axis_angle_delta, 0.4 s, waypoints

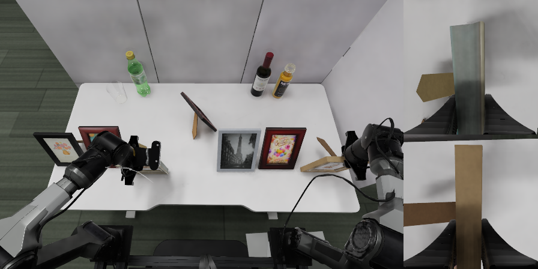R 248 -463 183, 12 -24 -96, -99 -2 -12, 18. L 221 207 180, 15 1 -99, -99 -2 -15, 21. Camera 3 -5 848, 44 2 -90, 3 -100 -1

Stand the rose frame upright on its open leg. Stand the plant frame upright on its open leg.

right position: 0.5 -0.1 1.1; rotation: -0.29 -0.96 0.01 1.7; gripper: 0.0
left position: 1.0 -0.2 1.3; rotation: -0.25 -0.97 -0.04 3.6; gripper: 0.0
